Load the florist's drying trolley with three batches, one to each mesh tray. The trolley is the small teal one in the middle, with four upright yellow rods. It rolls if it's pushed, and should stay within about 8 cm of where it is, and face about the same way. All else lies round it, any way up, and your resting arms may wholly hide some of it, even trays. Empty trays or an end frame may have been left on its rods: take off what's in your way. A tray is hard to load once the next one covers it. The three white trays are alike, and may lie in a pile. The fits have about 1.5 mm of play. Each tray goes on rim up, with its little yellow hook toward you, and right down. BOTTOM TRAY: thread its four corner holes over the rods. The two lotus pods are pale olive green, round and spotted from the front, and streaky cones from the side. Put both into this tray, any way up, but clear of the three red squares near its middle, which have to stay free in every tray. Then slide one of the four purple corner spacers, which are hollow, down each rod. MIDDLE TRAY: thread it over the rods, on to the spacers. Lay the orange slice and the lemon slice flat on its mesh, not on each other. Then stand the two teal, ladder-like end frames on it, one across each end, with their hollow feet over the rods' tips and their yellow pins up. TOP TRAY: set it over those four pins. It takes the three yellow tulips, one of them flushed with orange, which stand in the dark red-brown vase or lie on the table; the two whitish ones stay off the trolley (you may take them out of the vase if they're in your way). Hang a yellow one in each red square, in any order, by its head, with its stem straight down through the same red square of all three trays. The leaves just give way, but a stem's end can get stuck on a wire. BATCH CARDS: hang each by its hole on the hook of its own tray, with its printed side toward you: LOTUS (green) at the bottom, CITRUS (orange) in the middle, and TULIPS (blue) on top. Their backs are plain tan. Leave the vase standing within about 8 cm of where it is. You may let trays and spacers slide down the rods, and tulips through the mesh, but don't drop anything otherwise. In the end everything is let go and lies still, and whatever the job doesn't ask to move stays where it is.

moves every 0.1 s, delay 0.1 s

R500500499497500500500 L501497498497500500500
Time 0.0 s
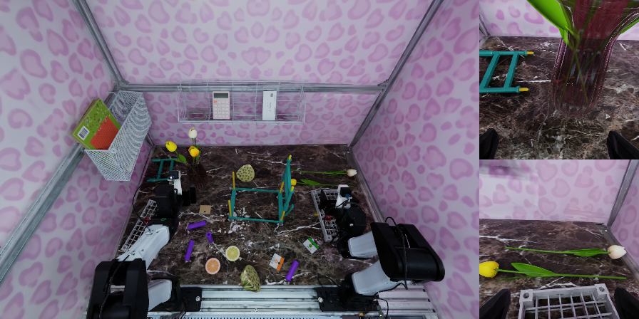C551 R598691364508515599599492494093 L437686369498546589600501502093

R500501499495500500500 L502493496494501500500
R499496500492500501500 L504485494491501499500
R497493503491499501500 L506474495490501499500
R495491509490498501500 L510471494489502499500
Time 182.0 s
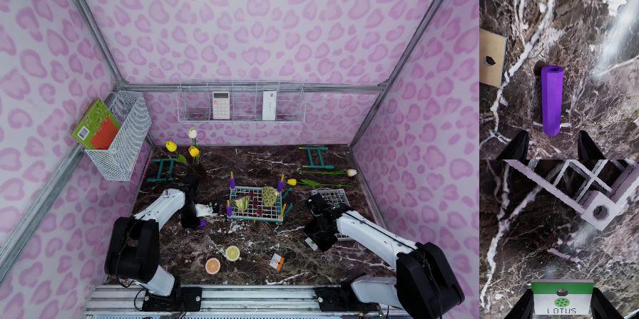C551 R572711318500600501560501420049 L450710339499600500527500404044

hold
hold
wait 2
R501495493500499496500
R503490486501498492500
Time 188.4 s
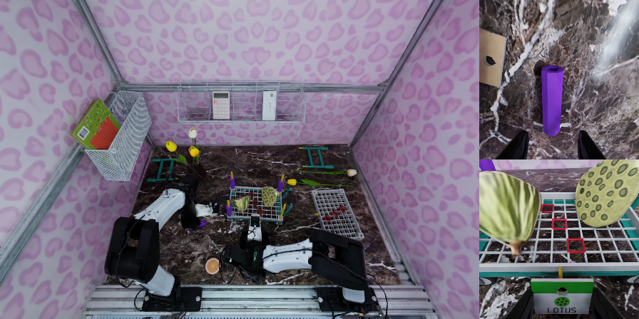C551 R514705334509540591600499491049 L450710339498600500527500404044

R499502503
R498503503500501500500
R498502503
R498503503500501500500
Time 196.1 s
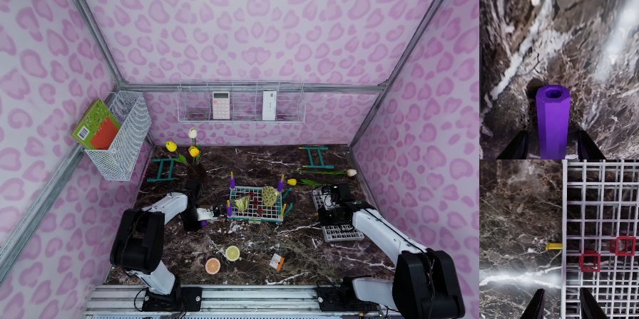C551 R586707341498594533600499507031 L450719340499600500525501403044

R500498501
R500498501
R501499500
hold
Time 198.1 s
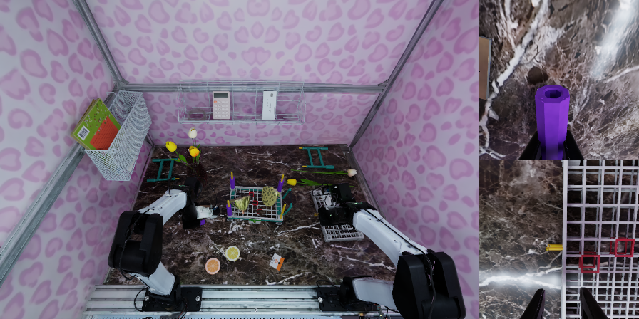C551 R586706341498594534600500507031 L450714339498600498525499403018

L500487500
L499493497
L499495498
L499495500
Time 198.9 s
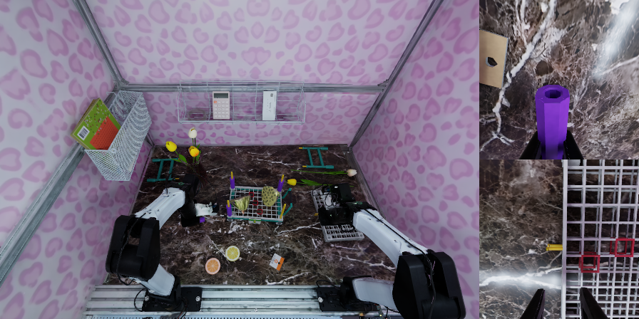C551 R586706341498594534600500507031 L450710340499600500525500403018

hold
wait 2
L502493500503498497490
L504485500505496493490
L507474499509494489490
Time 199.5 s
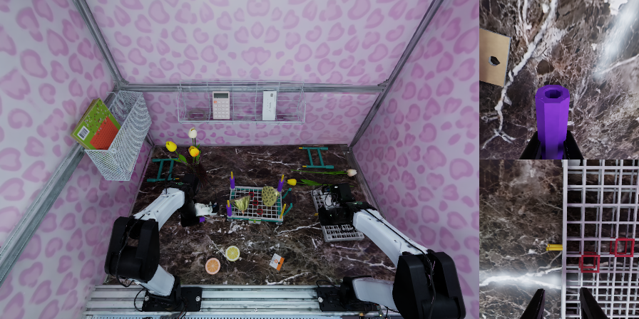C551 R586706341498594534600500507031 L450708340499600501526502403019

L509467497511493485490
L509464496513493484490
L509464494513493483490
L510465498515493483490
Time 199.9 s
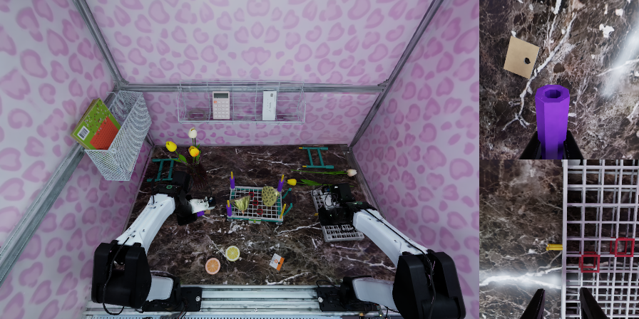C551 R586706341498594534600500507031 L451696341511598518532513406019

L511465503516493484490
L517469515518494485490
L522471526519495485490
L528477535518496485490
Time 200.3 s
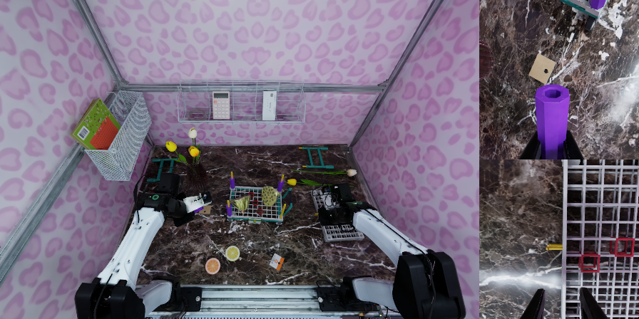C551 R586706341498594534600500507031 L453684341521591535540525412019

L532480539517498485490
L528484534514498488490
L530485534513499487490
L533484535512499487490
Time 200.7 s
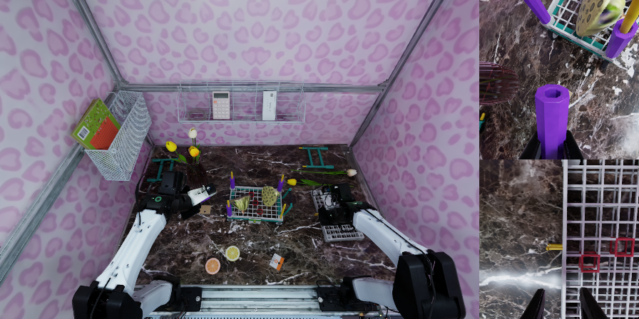C551 R586706341498594534600500507031 L461678348530582548545532417019

L530485532511500488490
L533481532512500487490
L536476533514500485490
L533476530513501486490
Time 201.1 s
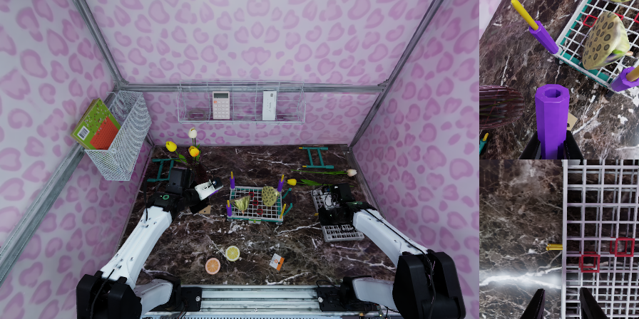C551 R586706341498594534600500507031 L469675354537576554548534419019

L536473530513501485490
L538470529513501484490
L536471526513502485490
L538466525513502483490
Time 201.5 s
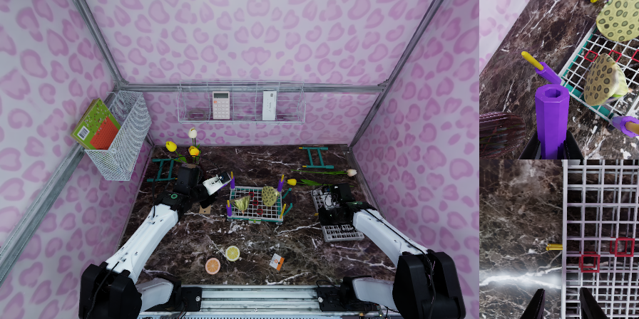C551 R586706341498594534600500507031 L479672359546567558550534421019

L540463525514503482490
L537466522513503484490
L541462520513504482490
L545458518513504480490
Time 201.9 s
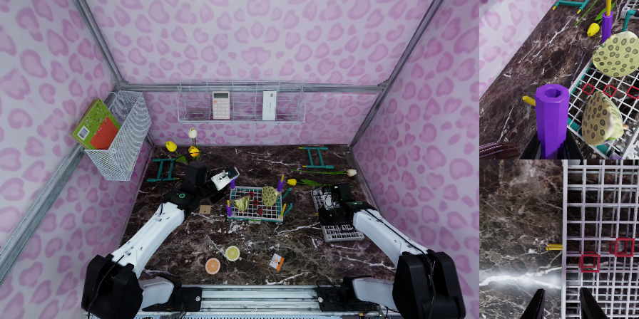C551 R586706341498594534600500507031 L489667363555557561552534422019

L552453515514506477490
L554451512514507475490
L553449508513507474490
L552447505512507474490
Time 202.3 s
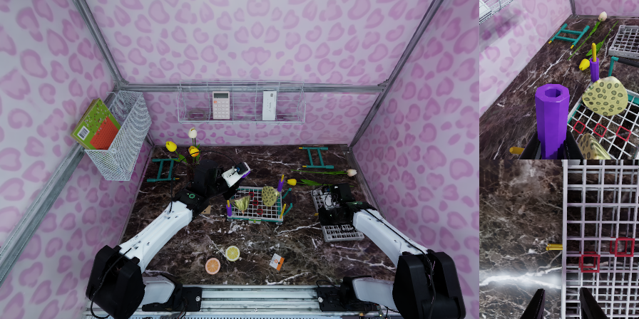C551 R586706341498594534600500507031 L503660364567543561553530421019

L550448500511507474490
L548451497510507474490
L534460499509504479490
L533470496506504480490
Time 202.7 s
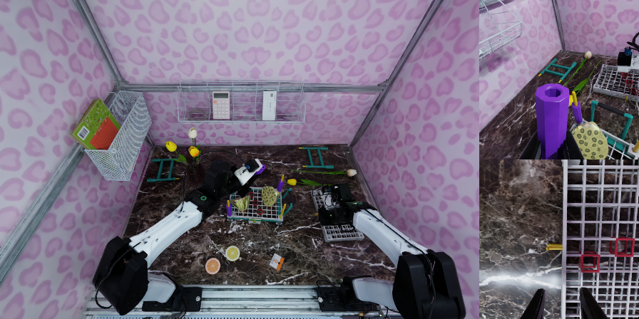C551 R586706341498594534600500507031 L517651362578526557552524418019

L535478491504504480490
L528485493504503483490
L527496488501502484490
L525501485499502484490
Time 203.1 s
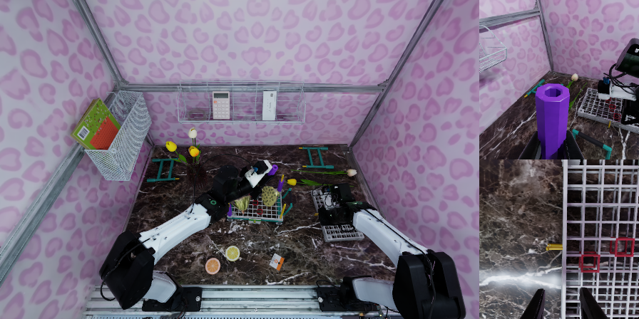C551 R586706341498594534600500507030 L528647357584514552550517415019

L522500487499501485490
L524503482499503486490
L523504481498503485490
L518503484499502487490
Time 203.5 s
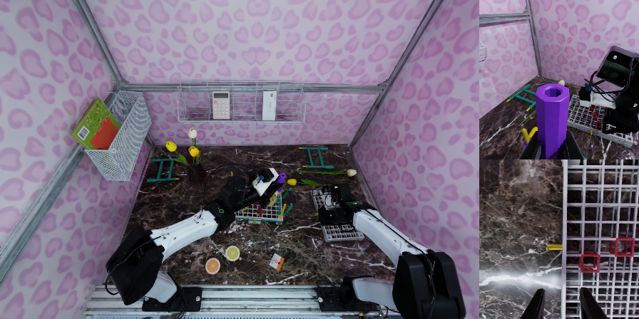C551 R586706341498594534600500507030 L535651350587509548547508412019

L516506485499502488490
L511506488500501490490
L510506489501501491490
L507508492501501493490
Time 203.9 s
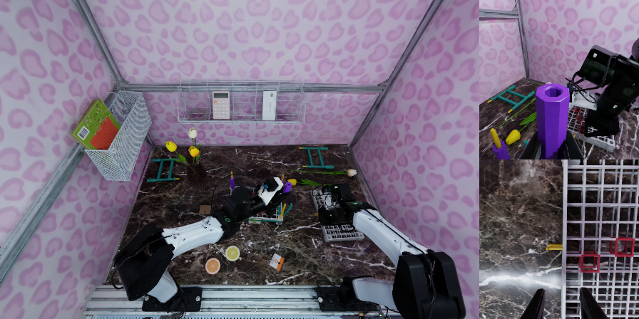C551 R586706341498594534600500507030 L540656344590505544544502410019

L504507497502500494490
L502506500502499494490
L502505500502499495490
L502504500502499496490
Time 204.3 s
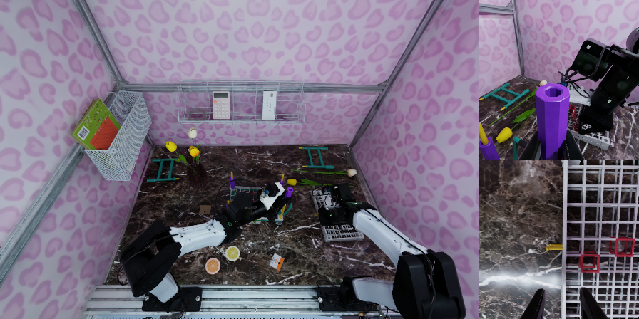C551 R586706341498594534600500507030 L542660342590505543543500410019

L501504500502499496490
L501505501501499497490
L500508501501499497490
L501506501501499497490
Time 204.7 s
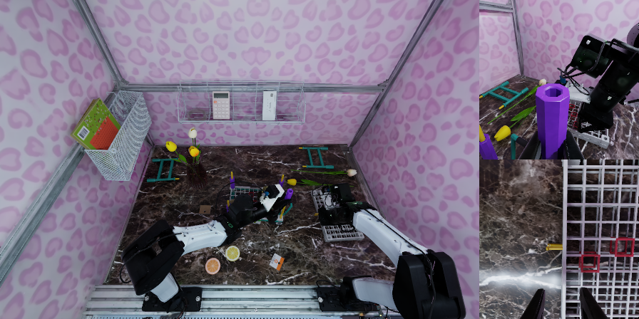C551 R586706341498594534600500507030 L542662342590505542543499409019

L500503501502499497490
L500500501502499497490
L500498501502499496490
L500498501502499496490
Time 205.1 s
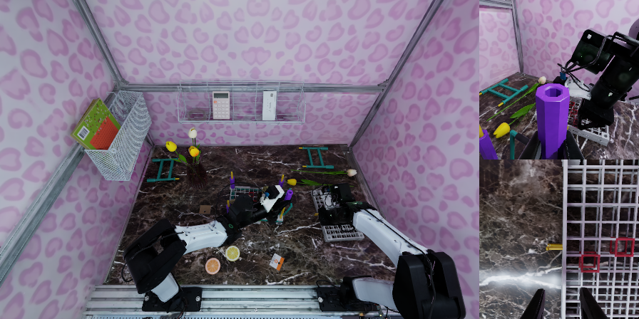C551 R586706341498594534600500507030 L542664342590506542543499410019

L500498501502499496490
L500498501502499497490
L501497500502499497490
L501495500
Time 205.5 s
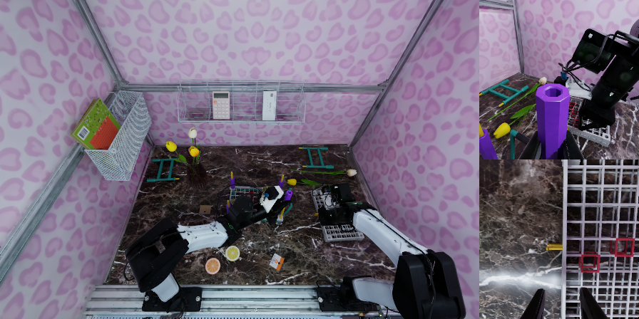C551 R586706341498594534600500507030 L542664342590504543543499410019

L500497500
hold
hold
hold
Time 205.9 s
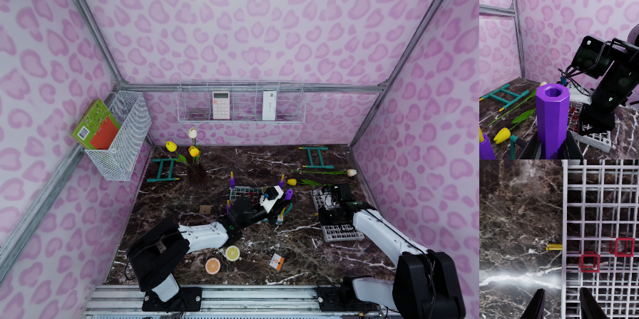C551 R586706341498594534600500507030 L542663342590501543543499410019

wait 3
L500504501
L500506502499500502490
L500508502
L500509502
L500508501
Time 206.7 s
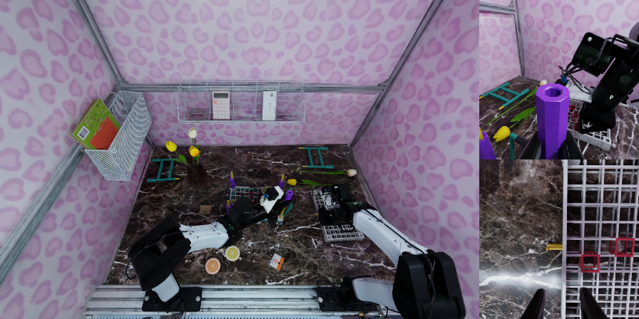C551 R586706341498594534600500507030 L542664342590502543543499410019

L500507501
L499504501
L499505501
L499507501
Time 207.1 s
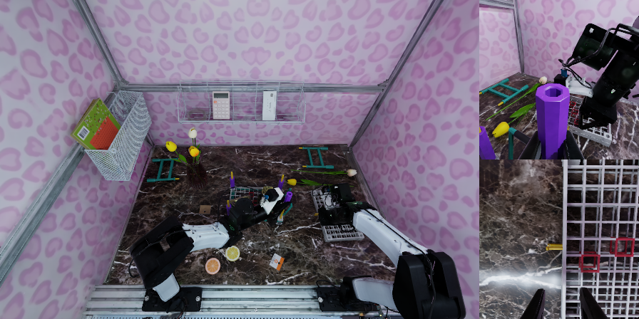C551 R586706341498594534600500507030 L542667342590503543543499410019

L500510501
L500513502
L500514502
L499516501498500503490
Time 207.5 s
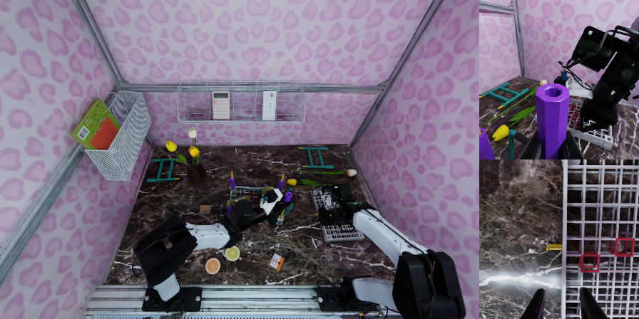C551 R586706341498594534600500507030 L542667342590500543543500410019

L499518501498499503490
L499518501497499503490
L499513501
L499503501
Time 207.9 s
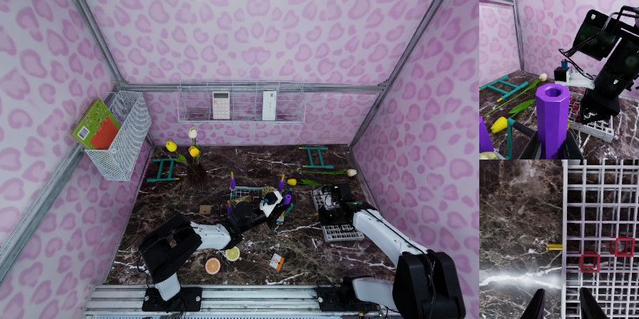C551 R586706341498594534600500507030 L542672342590504544544499410019

hold
hold
hold
hold
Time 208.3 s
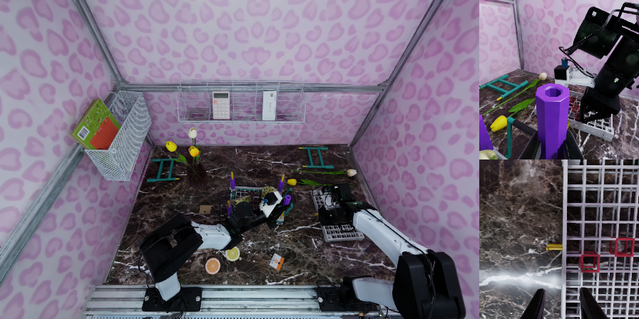C551 R586706341498594534600500507030 L542673342590503544544499410019

R500502504501500500500 L499500501501500500516
R500505508502500500500 L500500501501500500516
R500510512503501500500 L500500501501500500514
R501515514
R501516512 L495500499
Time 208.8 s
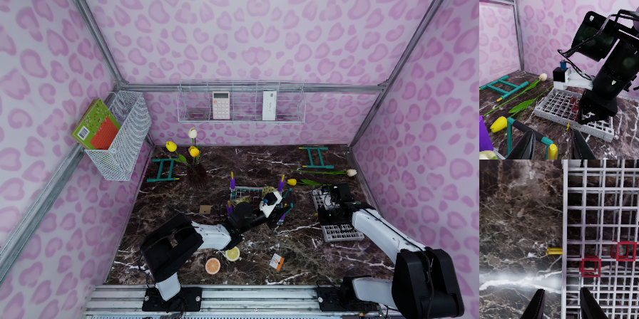C551 R586708342498594534600500507030 L542673342590503544544499410033

R501515511 L491499496
R500512508502500501500 L483502492499500501500
R500511507 L478500488498500502500
R500509505 L474501487495499504510
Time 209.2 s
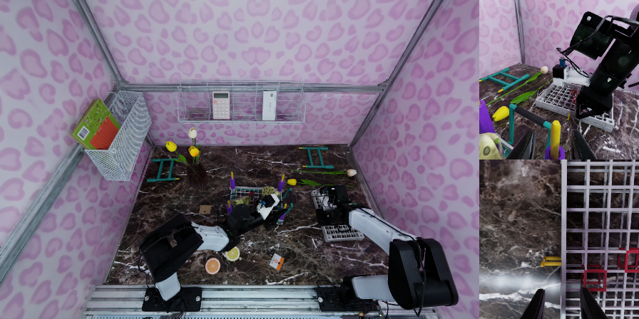C551 R587713344498594534600500506030 L539677341589507544545498411033

R500508503500500500500 L474506486491498507510
R499505502 L478517485487497511519
R499503503 L481526483484496514514
R499501503 L482531482482496516521
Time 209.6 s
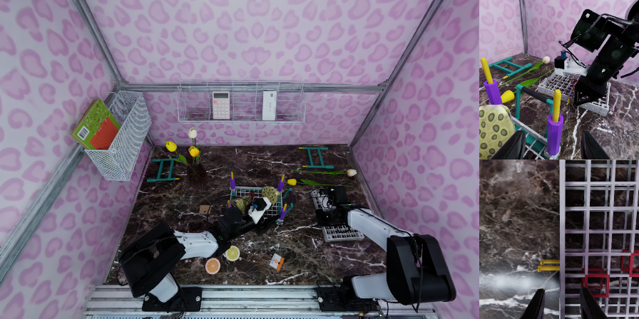C551 R587715344498594533600499506030 L531678337588515546547495412052

R499501503 L481533480481495517514
R499501503 L478533478482495518513
R499501503 L475533476482495519507
R499501503 L470534475483494520505
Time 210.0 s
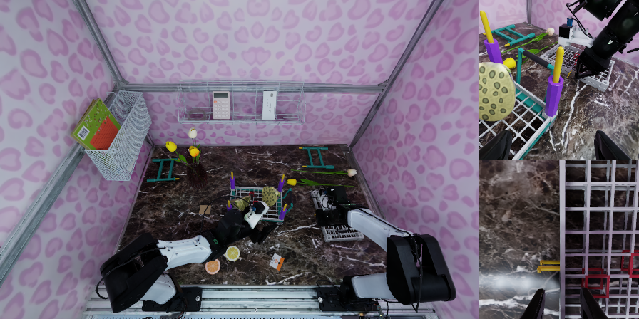C551 R587715344498594533600499506030 L525685332582534546552489416073

R499500502 L468534474483494520500
L464535472484494521500
L461534471484494521500
L457533470485494522500
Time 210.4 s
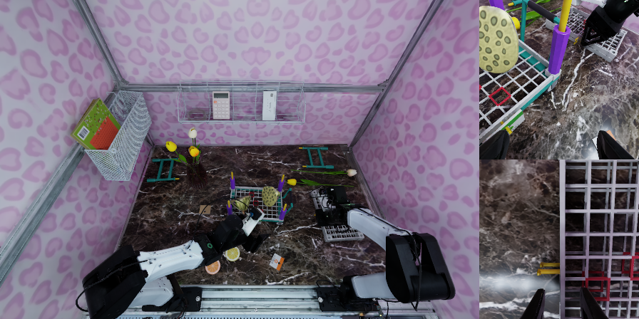C551 R587715344498594534600499506030 L517693326572553545559487420076

L455531470486494522500
L465525477489496517500
L463524477490496517500
L460523475490496518500
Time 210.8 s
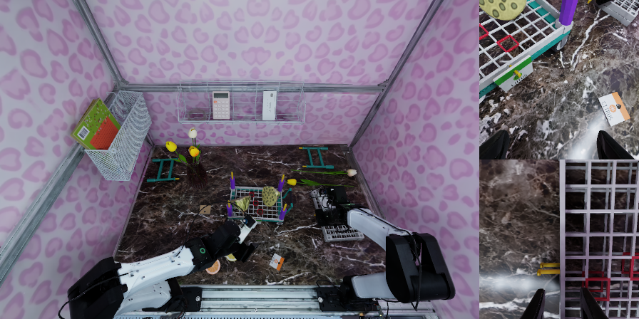C551 R587715344498594534600499506030 L507699319560568541565489425076

L465518477492497515500
L464516478493497515500
L463517479493496516500
L463516479493497516500
